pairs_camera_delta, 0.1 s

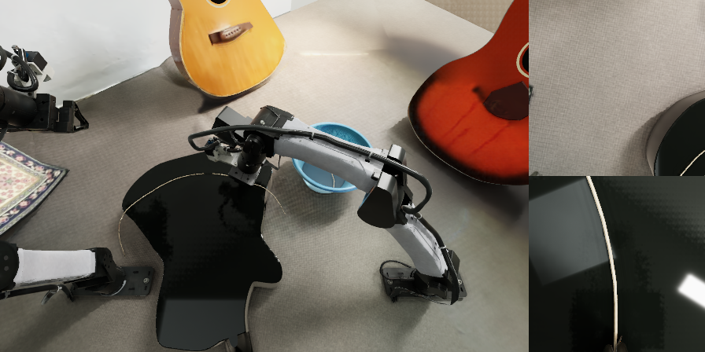R -63 6 690, -28 40 87, 36 -80 48, 1. L -433 -110 533, 0 6 100, 100 1 0, 92. Camera 708, 0 -50 -87

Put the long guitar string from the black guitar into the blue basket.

R: position x=+4 y=+0 z=+6 rotation rx=+0.2 ry=+1.4 rz=-0.3 grip=-1 | L: position x=+0 y=+0 z=+0
